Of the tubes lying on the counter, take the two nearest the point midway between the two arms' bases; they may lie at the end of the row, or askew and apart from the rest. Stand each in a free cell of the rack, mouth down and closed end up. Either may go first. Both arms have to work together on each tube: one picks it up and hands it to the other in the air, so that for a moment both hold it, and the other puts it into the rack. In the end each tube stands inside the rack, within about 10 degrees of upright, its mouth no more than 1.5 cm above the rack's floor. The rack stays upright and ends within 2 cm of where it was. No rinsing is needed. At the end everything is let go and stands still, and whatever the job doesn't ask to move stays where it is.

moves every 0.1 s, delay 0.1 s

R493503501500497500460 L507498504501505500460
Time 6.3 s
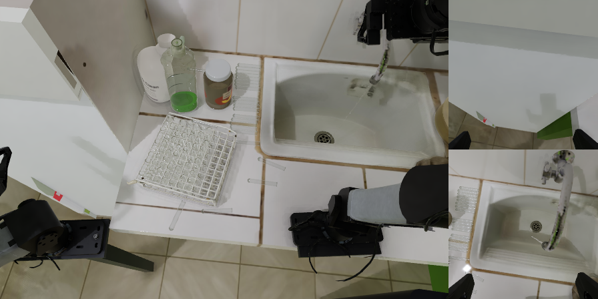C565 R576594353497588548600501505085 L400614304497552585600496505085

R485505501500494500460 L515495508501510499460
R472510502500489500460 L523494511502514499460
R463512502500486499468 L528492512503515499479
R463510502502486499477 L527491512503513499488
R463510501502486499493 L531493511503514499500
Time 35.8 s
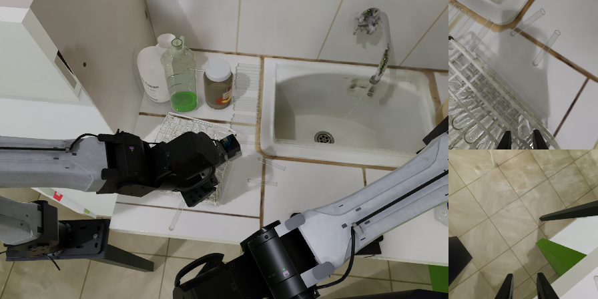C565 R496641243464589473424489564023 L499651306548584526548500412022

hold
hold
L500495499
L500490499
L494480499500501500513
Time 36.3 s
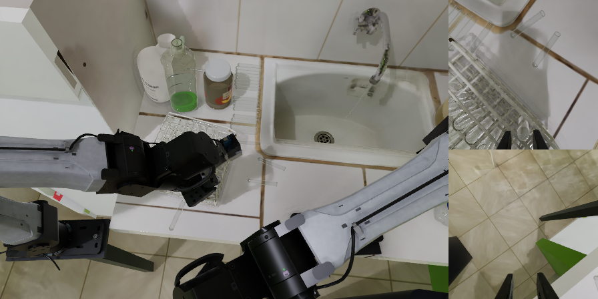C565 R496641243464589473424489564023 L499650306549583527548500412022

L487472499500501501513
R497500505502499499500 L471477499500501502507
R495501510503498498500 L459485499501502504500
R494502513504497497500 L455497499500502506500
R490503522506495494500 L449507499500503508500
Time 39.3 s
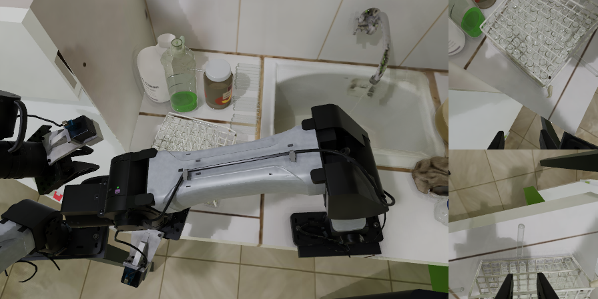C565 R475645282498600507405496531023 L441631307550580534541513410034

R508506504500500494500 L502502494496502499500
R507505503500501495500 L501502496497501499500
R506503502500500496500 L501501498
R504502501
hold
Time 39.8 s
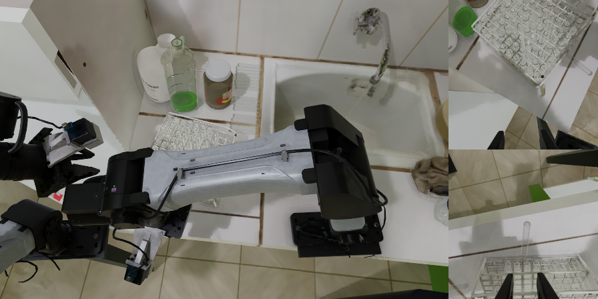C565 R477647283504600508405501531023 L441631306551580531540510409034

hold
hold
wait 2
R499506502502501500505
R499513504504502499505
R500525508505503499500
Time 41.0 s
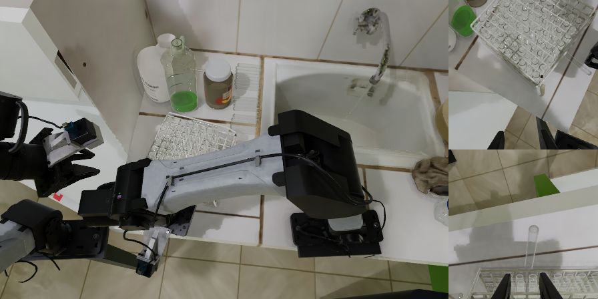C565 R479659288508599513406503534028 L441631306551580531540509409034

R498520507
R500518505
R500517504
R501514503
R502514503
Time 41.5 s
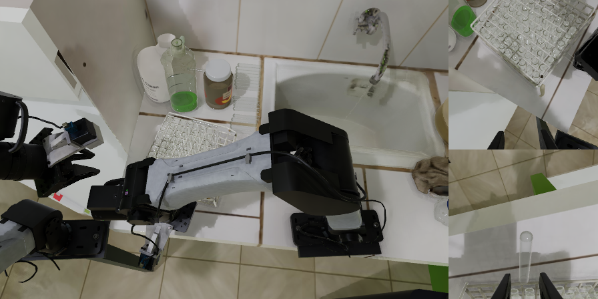C565 R478664290506599514406501535028 L441631306551580531540509409034

R503514502
R503513502
R503512501
R503511501
R504509500
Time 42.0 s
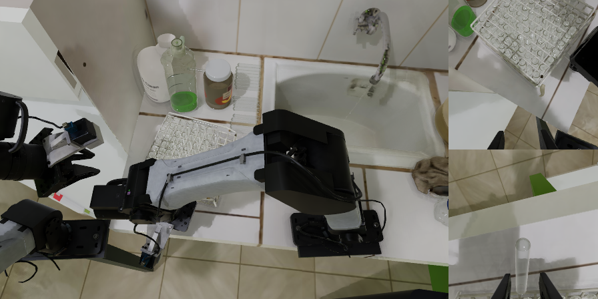C565 R477667291505599514406500534028 L441631306551580531540509409034

R504508500
R504507500
R504506500
R505506500
R504505500
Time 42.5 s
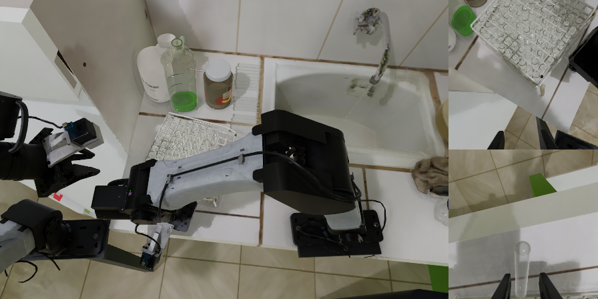C565 R478668291505599514406500534028 L441631306551580531540509409034

R502503500
hold
hold
hold
R500501500500500500472
R500501500500500500472
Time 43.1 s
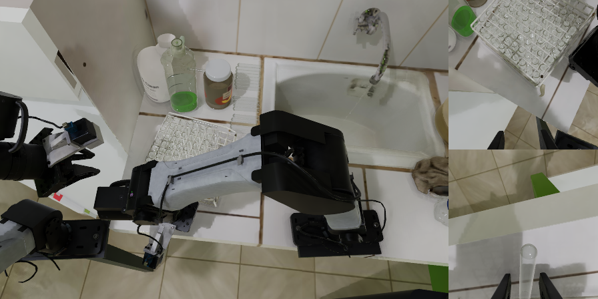C565 R478668291506599514406501534011 L441631306551580531540509409034

R501501500500500500490
R501501500500500499491
R501501500500500499491
R501501500500500500491
R502496498500500499491
R504491496500500498491
R504479491500500497491
R505467487500501496491
R498455484
R495450481
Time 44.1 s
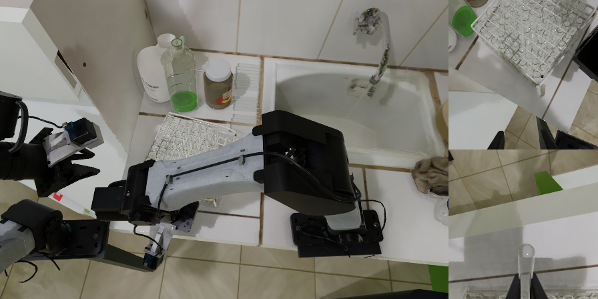C565 R479664289509599514406504534010 L441631306551580531540510409034

R494448480498501503491
R494449481497501505491
R501453489494503507491
R506455495490505510491
R515460504486507513491
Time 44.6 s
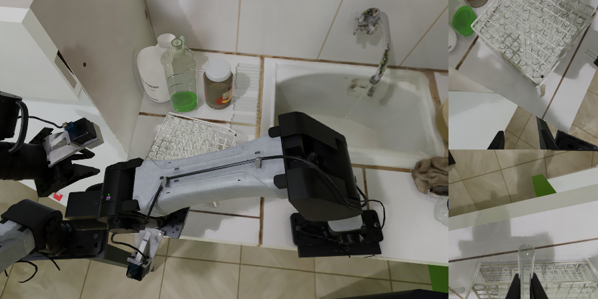C565 R476651285506599512406501534010 L441631306551580531540510409034

R520467511483509515491
R520473513481509516491
R513476510480508518491
R506478506479506520491
R504478504479505521491
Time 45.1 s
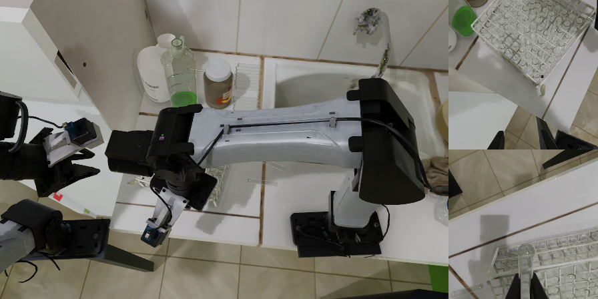C565 R487644294493599491413498549010 L441631306551580531540510409034

R502479502479505522491 L506498501501499498500
R500479501479505523491 L512496503502498496500
R497479499480505523491 L525490506504496492500
R495480499481505523491 L533485509505492488500
R492480496485502520491 L528487510505490488500
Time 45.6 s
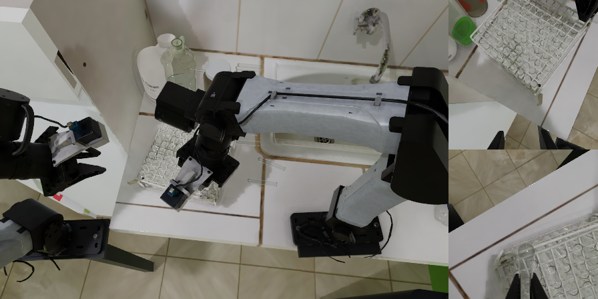C565 R492643299474592470420497561010 L448628306556576532537511408034

R492481495486502519491 L529488512505486486500
R491481496485503520491 L532487512505484485500
R493482497487503518491 L530488509505486486500
R493481498486504519491 L532487507506484484500
R491481497486504520491 L533489505506482483500
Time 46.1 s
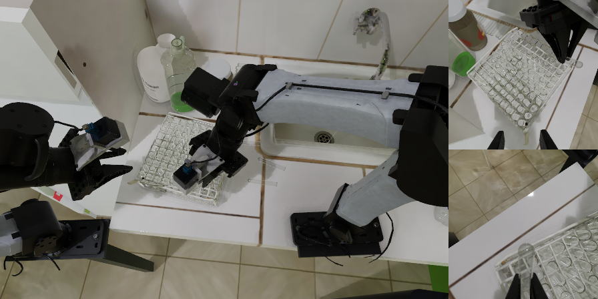C565 R493643300461582458426499567010 L461623306565565540545511411034

R491481497488504519491 L529492504505485485500
R491481497488504519491 L528493502505483484500
R490480497488504519491 L529493500506481482500
R491481498489504518491 L529495494506485483500
R490480498491503516491 L528496492506484482500
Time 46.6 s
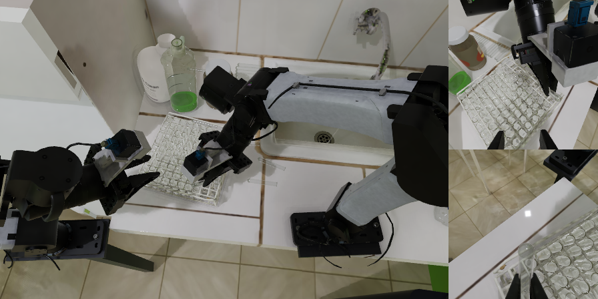C565 R493644301447569450431500573010 L475623298571553547550510414034

R490480498492502514491 L525494495506482481500
R491480498494501513491 L521493493506484482500
R493482498495501510491 L517498498505486484500
R494484497496500508491 L512501504503488486500
R494484497497500507491 L508502505502490489500
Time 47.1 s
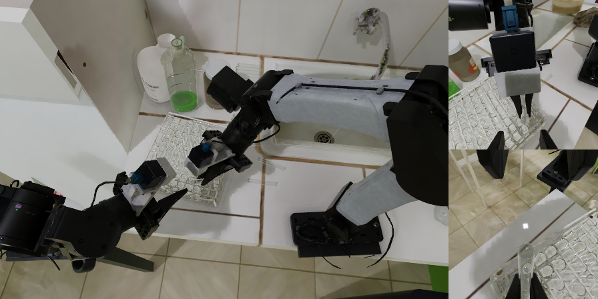C565 R492643301441562448433499574010 L485626295570540559562509422034

R494482496498500506491 L506503506501493491500
R493480496498500506491 L504505505501495493500
R493480496498500505491 L501508506501497496500
R493480496499500505491 L500509506501497497500
R493479497500500505491 L500509506501498498500
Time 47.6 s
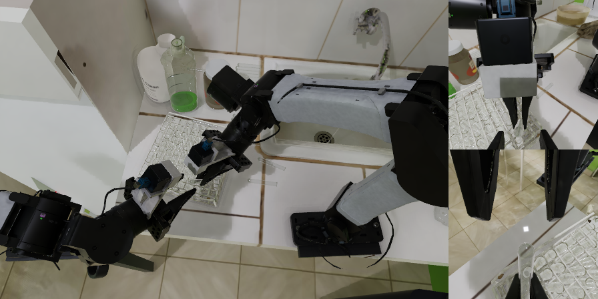C565 R492642300440560447433500575010 L488628295570535562565505424034

R492478497500500505491 L500511507
R492477496500500505491 L500511506
R492479496500499505491 L499509504
R493481497500499505491 L499507502
R493482497500499505491 L498505502
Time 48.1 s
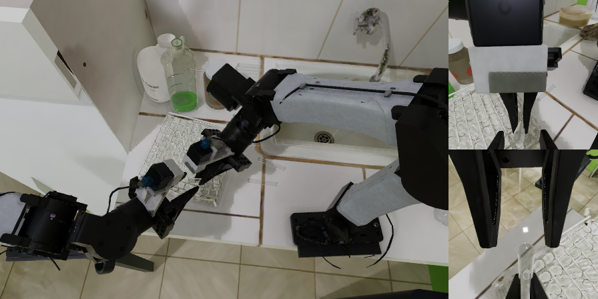C565 R491640300439560447434499575010 L489630297570534563566504425034

R494483497500499504491 L497506502
R494483497500499504491 L496507502
R494483497500499505491 L496507502
R495485497500499504491 L497505502
R498491498 L498502502
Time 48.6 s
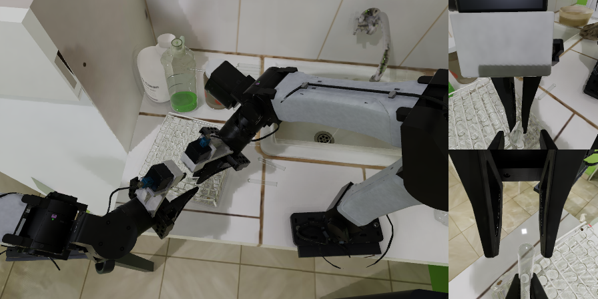C565 R490637300438558447434497575010 L488631297570534563566505425034

R499496499
hold
hold
hold
hold
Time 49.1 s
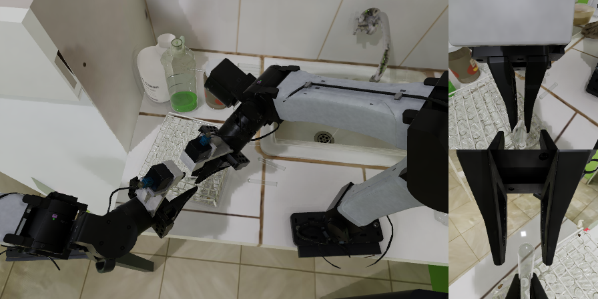C565 R490636299438557446433497575010 L488631297569534563566505425034

L500499500500500500466
L500500500500500500466
L500500500500500500487
L501500499500500500491
L501500499500500500491
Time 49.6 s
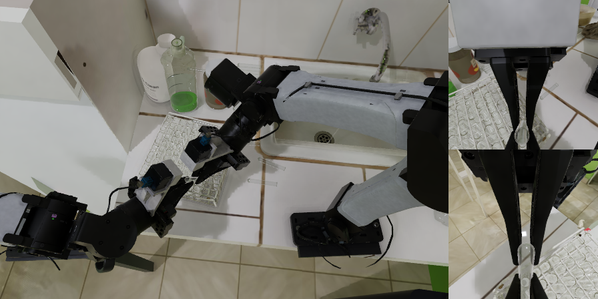C565 R490636299438557446433498574010 L488631297569534564566505425010

L501500499500500500491
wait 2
R500501501501500500514
R500501501501500500514
R500501501501500500512
hold
L500498500
hold
R505496505 L499497500
R511491509 L499495500
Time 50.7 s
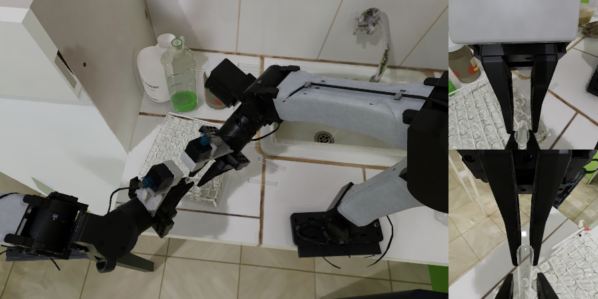C565 R490636299438557446433497574023 L488632297569534564566506425010

R514488511 L498493499
R518488511 L497492499
R521492507499502499500 L499492498498500501491
R523495505498504498500 L501494497497501503491
R532497507499510498500 L505497495493502509491
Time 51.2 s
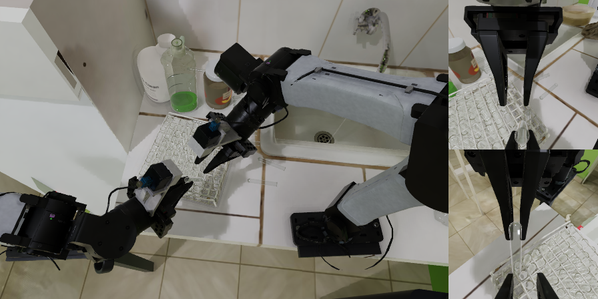C565 R495631306436558450436495576023 L488630297569535564566505425010

R540499508500515498500 L508501494490504514491
R533502504499512497500 L506505494492504513491
R534505503499513496500 L504511497491505515491
R537507504499515496500 L503515497489506518491
R535510503499514495500 L504511498490505516491
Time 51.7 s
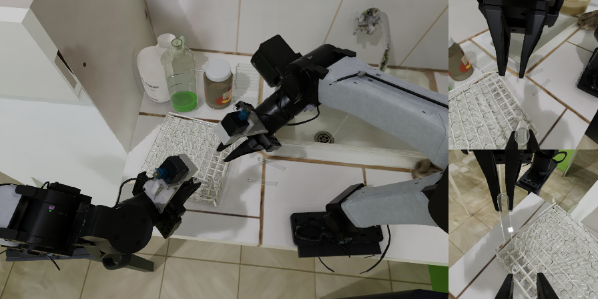C565 R507629311427558465452492587023 L492628296566549557563506423010

R538507502499515495500 L506509499489506516491
R539508501499516495500 L505511501488507518491
R535510499498514495500 L504510502489506516491
R537510497498514495500 L506509504489507516491
R539511498497515495500 L506510507488508518491
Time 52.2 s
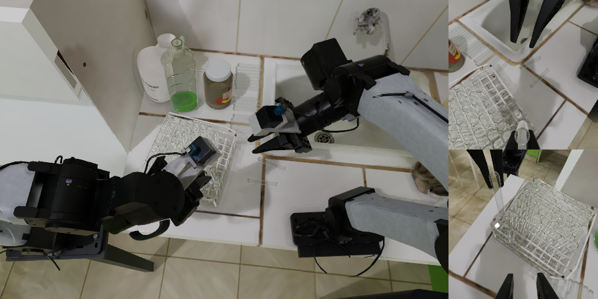C565 R520629314422561484471489595023 L496629299559565547560504420010

R533512497496512496500 L504509506490507516491
R534512495496513496500 L506509510489508517491
R535511495497514496500 L506510513487510519491
R529510495496512496500 L504507512489508515491
R526510494496510497500 L503509511489508515491
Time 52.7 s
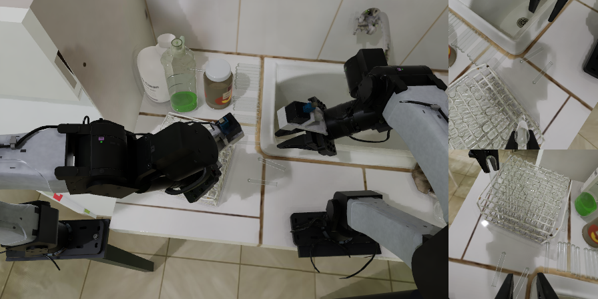C565 R535630319423564505497488599023 L502629309549579537557503418010

R524511493495509497500 L500510508489509515491
R526511495495512498500 L504508510489509514491
R521511493495510498500 L500511509491507512491
R516510492495508498500 L496513501493506510491
R512509492496506499500 L495512497494505508491
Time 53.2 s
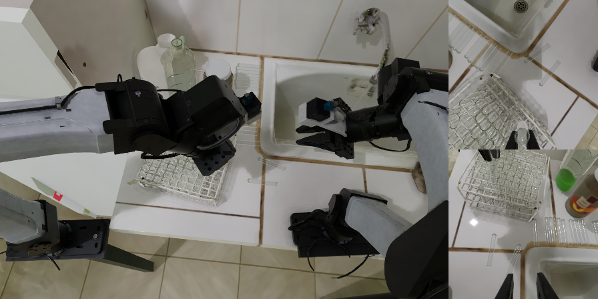C565 R543631321426566517511487599023 L505632314540588526551502414010

R510509492495505499500 L496510497495504506491
R508509492495505500500 L497508500495503505491
R506508491495504500500 L497506500496502504491
R505508492495504500500 L497506499497502503491
R505508492495504500500 L496508497497502503491
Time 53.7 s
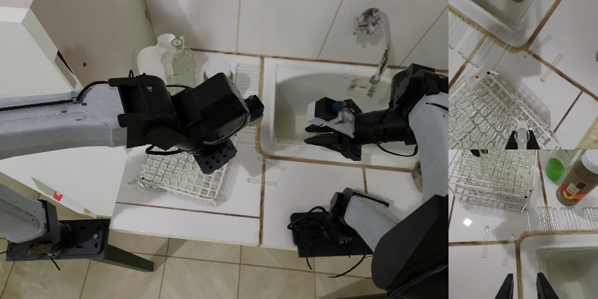C565 R547632322429567523518486597023 L505634315538590523549502413010

R506508492495505501500 L496509497497502503491
R504508491494503501500 L496509497497501503491
R500507491494501501500 L496509497497501502491
R498507490494500501500 L496508498498501502491
R498506490495500501500 L496508498498501502491
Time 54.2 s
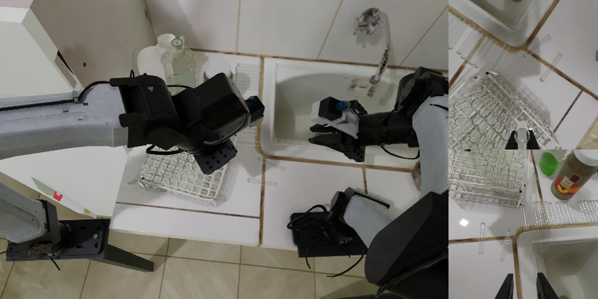C565 R550633323430567526522486597023 L505635314538590522549501413010

R498506491494500501500 L496507498498501502491
R497506490494500501500 L496507498497501503491
R498505492495500501500 L496506498498501502491
R499504494497500501500 L496505498
R499502497 L497504498
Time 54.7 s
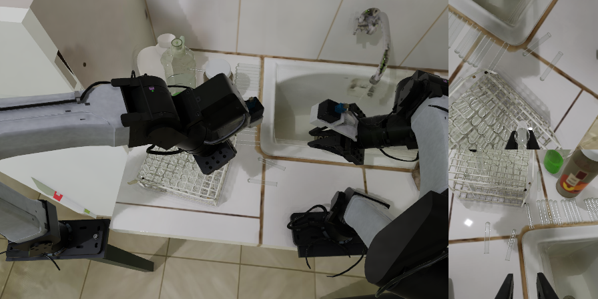C565 R549634320430568523521490597023 L504636314537590521548501412010

L498502498
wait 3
L500501500500499500491
L502502501500498499491
L503504501
L504505501
L505504502
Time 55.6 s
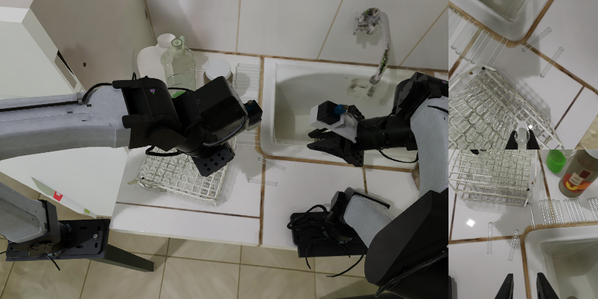C565 R549634320430568522521491597023 L503637314536591520548501412010

L505504502501499497491
L505504502501499497491
L506504502501499497491
L507501502501499497491
L507502503501499497491
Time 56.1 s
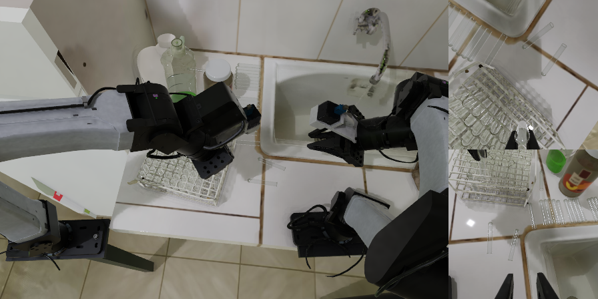C565 R549634320430568522521491597023 L503640314536591520548501412010

L507503503
L506505502
L506506502
L504507502
L503506501
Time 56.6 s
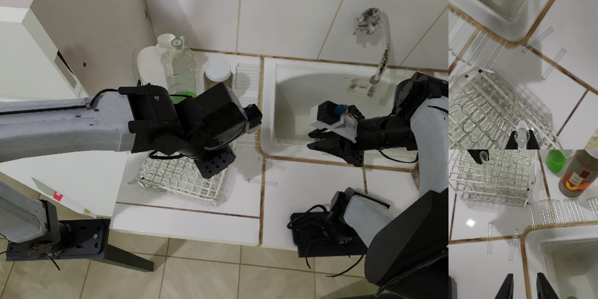C565 R549634320430568522521491597023 L504641314537590521548501412010

L503504501
L503502501
L503501501
L503501501
L502501501
L502500501
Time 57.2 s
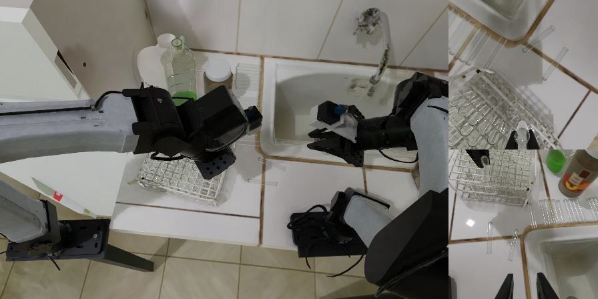C565 R549634320430568522521490597023 L504642314537591521548501412010

L502499501
L502498501
L502499500
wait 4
L502498501501500497491
L504497502503500494491
L503498501504500492491
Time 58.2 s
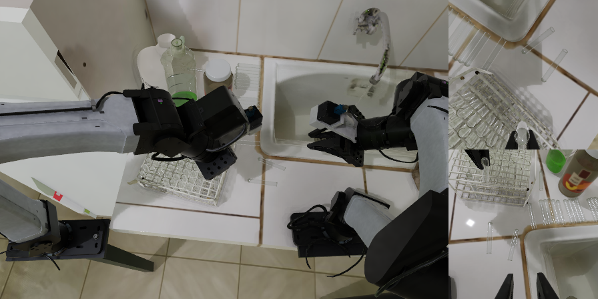C565 R549634320430568522521490597023 L505643314538590521549500413010

L502496501505500490491
L502496502506499489491
L501496502506499489491
L501496503507499490491
L501496502507499490491
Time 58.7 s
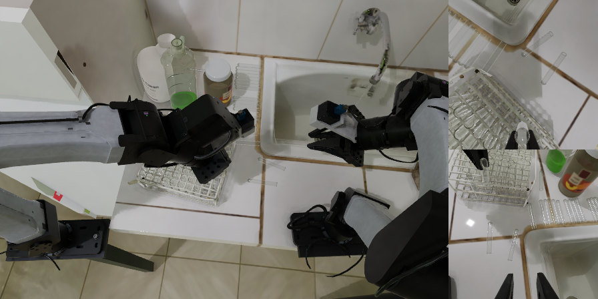C565 R549634320430568522521490597023 L504644314546585525549498413010

L501495502507499490491
L501494502507499489491
L500493502507499489491
L500492502507500489491
L500491501506500489491
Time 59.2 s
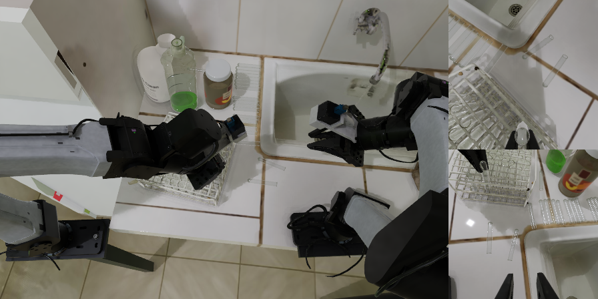C565 R549634320430568522521490597023 L502647313553579529549499413010

L500490500506500490491
L500490500505500492491
L501492501504500494491
L502495501504500496491
L502496501503500496491
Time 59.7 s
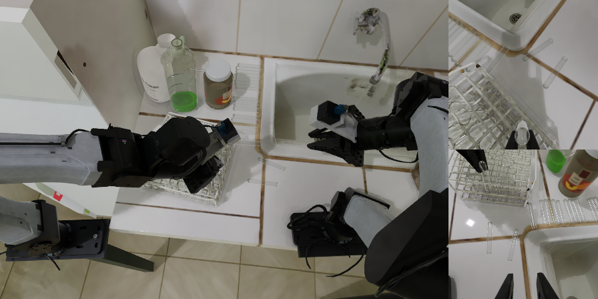C565 R549634320430568522521490597023 L502648313558575532549498413010

L501498501503500497491
L500500501503500498491
L500501501502500498491
L500502501
L499504500
